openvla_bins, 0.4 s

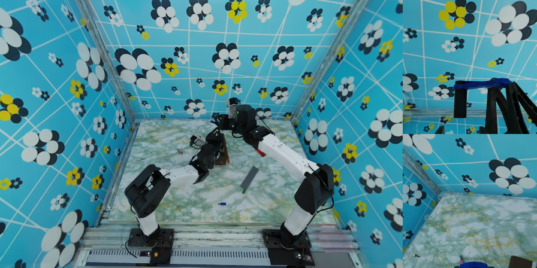R 81 -78 806, -59 -34 73, 78 -4 62, 21. L 78 -13 812, 28 -78 56, -11 -61 -79, 27. Camera 883, -1 -64 -77

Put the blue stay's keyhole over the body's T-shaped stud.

128 128 128 128 128 128 45 132 118 135 128 126 128 77
